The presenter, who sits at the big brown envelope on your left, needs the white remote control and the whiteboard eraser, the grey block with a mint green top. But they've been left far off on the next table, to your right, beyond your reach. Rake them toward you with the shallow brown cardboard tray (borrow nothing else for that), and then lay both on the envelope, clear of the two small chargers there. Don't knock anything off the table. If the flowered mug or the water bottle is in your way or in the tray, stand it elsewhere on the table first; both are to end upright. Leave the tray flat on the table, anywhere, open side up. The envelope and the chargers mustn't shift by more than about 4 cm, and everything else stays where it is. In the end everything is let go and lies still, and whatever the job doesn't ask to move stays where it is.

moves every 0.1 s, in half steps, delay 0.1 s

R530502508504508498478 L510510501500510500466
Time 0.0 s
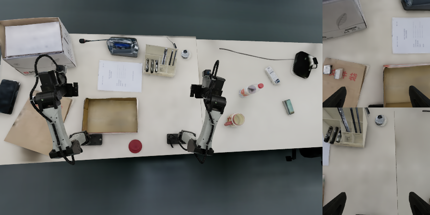C578 R589755324497587549600501504094 L415758317499590545600501500094

R559502514508518495478 L522520503498520502466
R585504521510524493488 L532528504498528502482
R565498520512516493500 L528518504500524502500
R567496524515514491500 L532516506502526500500
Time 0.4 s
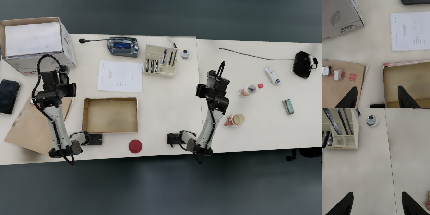C578 R599756325503586550600500493072 L417763317502591541600502492061

R572498527515516491500 L536516506504530500500
R584498527515520489500 L542520505502534498500
R590496530515520489500 L544522503504536498500
R592498532515520489500 L544520503504536498500
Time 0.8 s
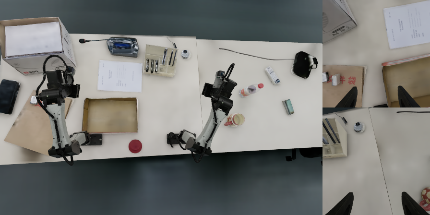C578 R610756327511584554598498482072 L421767318505592539598503480061

R596500532517522487500 L546522503504538498500
R598500530517522487500 L548518503506538498500
R600498530517522487500 L548518503506540496500
R602496531517522487500 L548520501506538496500
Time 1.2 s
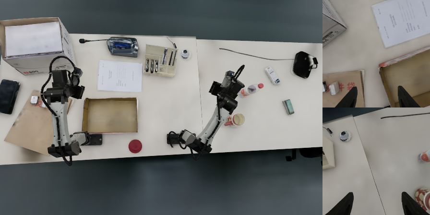C578 R624758330521580556595496470072 L426773318511593536594503465061

R602498529517522485500 L548520501504538496500
R602500529517522485500 L548520501504538496500
R603498527517524485500 L548520501504538496500
R607496525519524487500 L548526501502538496500
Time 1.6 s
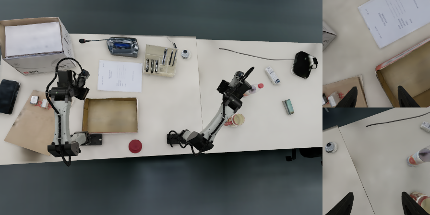C578 R638759333531576558591494459072 L432777319516593533587503450061

R609494523519526487500 L548530499502540496500
R609494521519526487500 L548530501500538496500
R607492519519526487500 L546532501500538496500
R609490517521526487500 L548534501498538496500
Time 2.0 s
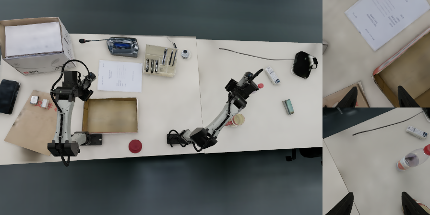C578 R653761335540571558586493449072 L437781319520593531577504437061

R609486513521526487500 L546536499498538496500
R612482511521526485500 L548538499498538494500
R612476511523526485500 L548538497498538494500
R612470511523526483500 L548536497496538494500
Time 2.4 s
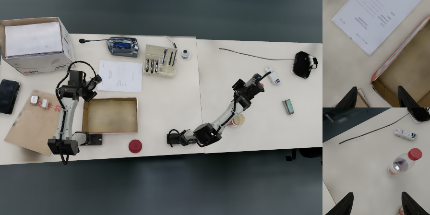C578 R667765335548568556579494439072 L442787318524594526566504425061

R613464513525526482500 L548536495496540496500
R615464517525526482500 L548538495496540494500
R613466517525524482500 L547538491496538494500
R611476521525524482500 L549542491496540494500
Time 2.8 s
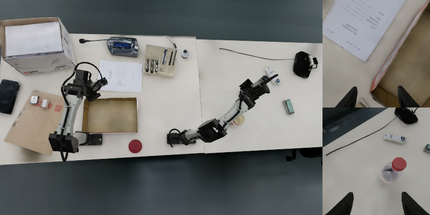C578 R682767336556563554572496431072 L448793318527594521552504415061

R609482525525526482500 L553544489496544494500
R597482524523524483500 L551540489496540494500
R581476523521520483500 L553542485496542496500
R563470518519516483500 L551540483496542496500
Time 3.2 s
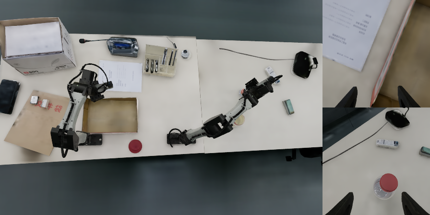C578 R693772339562559552565498424072 L454799318529594515536504407061

R553464513517514485500 L549540483494540494500
R543460511515512485500 L541536483494534494500
R536462506513510487500 L535528482494530494500
R530464504513508489500 L533524480494526494500
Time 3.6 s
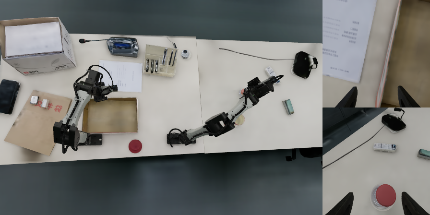C578 R697772340565556551563498422072 L459804317530595510521504402061

R526466504511506491500 L531520480494524494500
R526468504511506491500 L527522478492520496500
R526470504511506491500 L523518479492516496500
R522474501508506493500 L523518477492516496500
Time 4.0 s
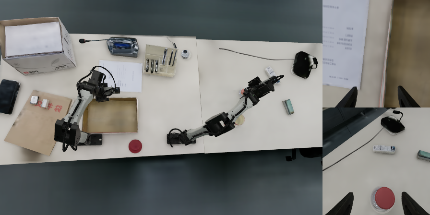C578 R698770341567553552562499422072 L461806317531595508512504401061

R516482501504504494500 L523518477490516495500
R508492501 L521518477490516495500
L517514479490512495500
L513510481492508494500
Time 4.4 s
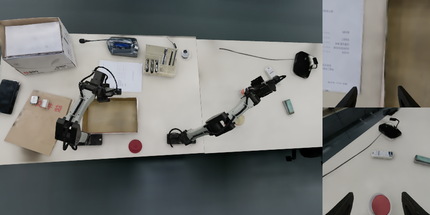C578 R700767341569550552560499420072 L463808316531595506508504400061

R498504500 L513508481492508494500
R498504500 L511508479490506493500
R498504500 L511506479490506493500
R498504500 L511506483492506496500
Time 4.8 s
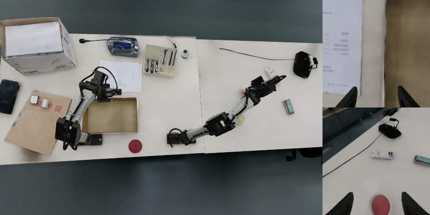C578 R700767341569550552560499420072 L464808316532594506506504400061

R498504500 L507504486494504498500
R498504500 L505504490
L501502492
R498504500 L498502494
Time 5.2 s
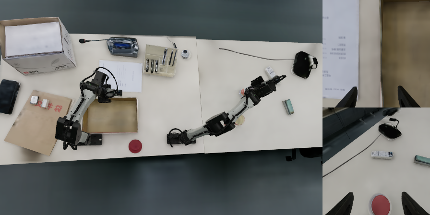C578 R700767341569550552560499420072 L465808315534594504504503400061

L496502494
R498504500 L496502494
L496500496
hold
hold
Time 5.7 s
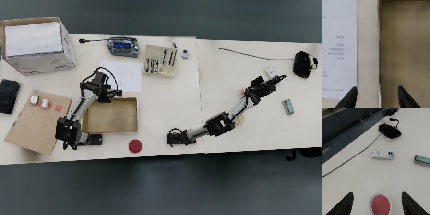C578 R700767341569550552560499420072 L465808314534594503504501400061

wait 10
R502510498 L500506502
R504518496 L500514502
R506534494 L500532502
R510548493 L500548502
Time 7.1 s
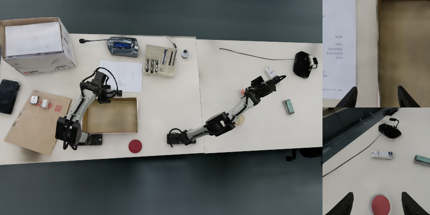C578 R700768341569551552560499420072 L465809313534594502504501400061

R512542495 L500548504
R512530499 L501542510
R510516503504498494500 L503532514506500498500
R508512503506498492500 L503530512506500498500
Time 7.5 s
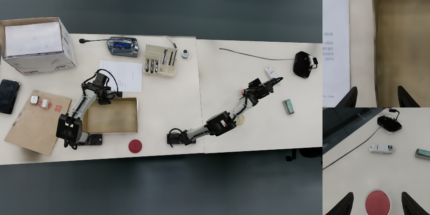C578 R701776339568553550560499420072 L464816313533594500504499400061

R510510503504498492500 L501530510
R508510503504498494500 L501528508
R510502503504498494500 L501522508
R508506503504498494500 L501522508
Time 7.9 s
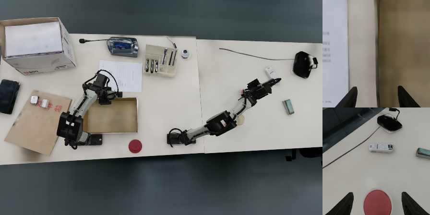C578 R701778340569553550560499420072 L464819313533594500504499400061

R506510500504498496500 L502522506
R506512500 L502522506
R506508502 L502516504
R506502502504498496500 L502512506
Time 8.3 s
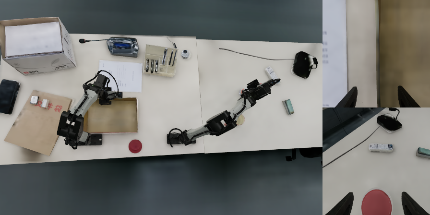C578 R701780339569552550559499419072 L464821313533594501504499400061

R504500502504498496500 L500510504
R504500502 L500508504
L500508502
R504498502 L500508502
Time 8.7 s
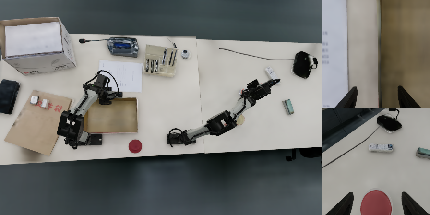C578 R702780339569552551559499419072 L465821314533594501504500400061

L500508502
L500504502
hold
R498500504
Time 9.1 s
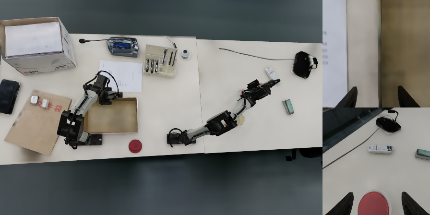C578 R702780339570550551559500419072 L465822314534594502504501400061

R496502504
R498502502
hold
hold
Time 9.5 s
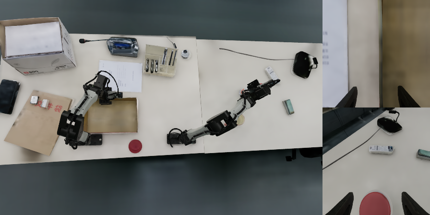C578 R702780340569550552560500420072 L465822314534594502504501400061

hold
R500500500498500500460 L500500500500500500460
R500500500498500500460 L500500500500500500460
R500500500498500500460 L500500500500500500460
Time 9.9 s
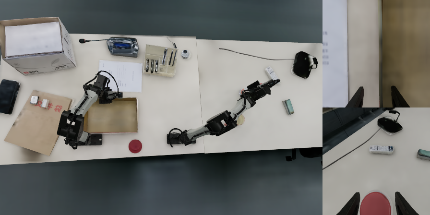C578 R702780340569550552560500420037 L465822314534594502504501400022

R500500500498500500464 L500500500500500500479
R500500500498500500465 L500500500500500500494
R500500500498500500465
R500500500500500500466
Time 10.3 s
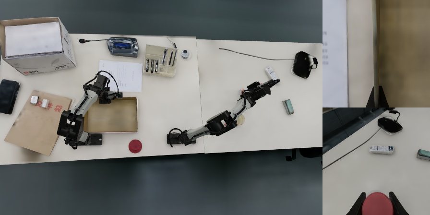C578 R702780340569550552560500420035 L465822314534594502504501400004

hold
R500486500 L506498504
R500472500 L509496509
R494444506 L525494516
R489416513500498500490 L539490522
R474406532502492496490 L556488526
R459410548502490496490 L562488526502494500498
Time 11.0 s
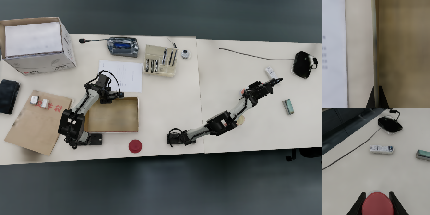C578 R702772340569551552560499420035 L468822314534594499502499400003

R449438553500488498490 L554486527504492500498
R438458564500484500490 L554486529506490500498
R438466566502484498490 L556486532506488500498
R442470564502486498490 L558486532506488498498
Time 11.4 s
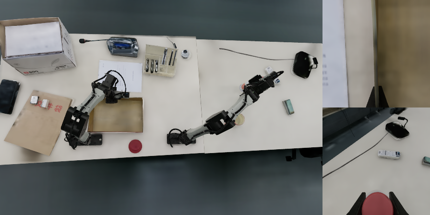C578 R694768349564552557567499426035 L476822314533594498501497400003

R439470570504486496490 L558486532508488499498
R439468574504484496490 L560486530508486499498
R441470572504486496490 L560486530506488498498
R441470572506486496490 L564486532508488499498
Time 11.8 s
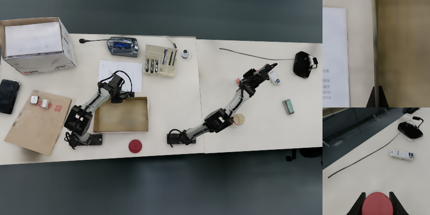C578 R685768361558553562574499432035 L484822315533595498503497400003

R439472572506486496490 L564486532508488499498
R441470570506486496490 L562486530508488499498
R439468570506486496490 L562486530508488499498
R437466570506486496490 L562486530508486499498
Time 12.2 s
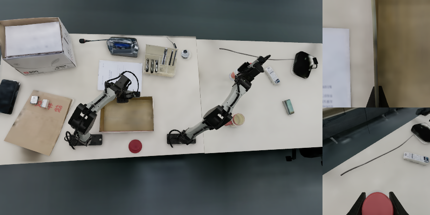C578 R676769372551553567580499440035 L492822316532595499504497400003

R436466566506488496490 L562486530508486499498
R434466568506486496490 L560488530508488499498
R432468568506486496490 L558490530508488499498
R434468564506488498490 L554490529508488499498
